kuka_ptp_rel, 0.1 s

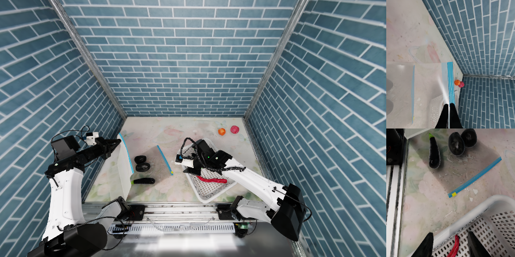R joints 45 74 57 -38 -23 -35, 188 -25 175, 10 66 -74, 100 -8 6, 41. L joints 33 58 58 -42 54 -42, 286 325 285, 80 -45 -40, 24 -37 90, 3. Camera -57 -61 801, 64 -1 -77, -1 -100 1

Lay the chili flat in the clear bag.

R: PTP_REL {A1 -2.02, A2 -2.00, A3 -1.12, A4 -2.24, A5 -0.39, A6 -1.53}
R: GRIP(40.4)
L: GRIP(0.0)
